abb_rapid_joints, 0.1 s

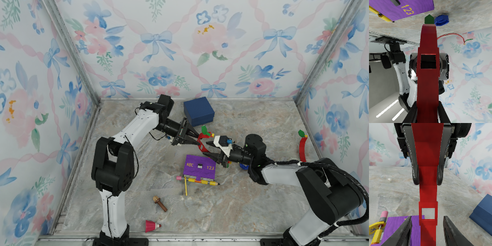R joints 26 96 37 47 -43 -18, 328 -17 154, 34 93 -16, 93 -32 16, 41. L joints -20 114 97 -62 68 -91, 334 21 203, -24 -90 -36, 93 -32 16, 23. Camera -119 70 881, 62 0 -78, 0 -100 0
T_ROB_R: MoveAbsJ [25.8,96.3,37.2,47.2,-43.1,-18.2], vmax, fine, tool0;
T_ROB_R: g_MoveTo 41.1;
T_ROB_L: MoveAbsJ [-19.7,113.9,97.3,-61.8,68.2,-91.4], vmax, fine, tool0;
T_ROB_L: g_MoveTo 23.4;

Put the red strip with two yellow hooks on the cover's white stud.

T_ROB_R: MoveAbsJ [25.7,96.5,36.6,47.8,-42.8,-18.0], vmax, fine, tool0;
T_ROB_R: g_MoveTo 41.9;
T_ROB_L: MoveAbsJ [-19.6,114.2,97.8,-62.3,68.2,-91.2], vmax, fine, tool0;
T_ROB_L: g_MoveTo 13.0;
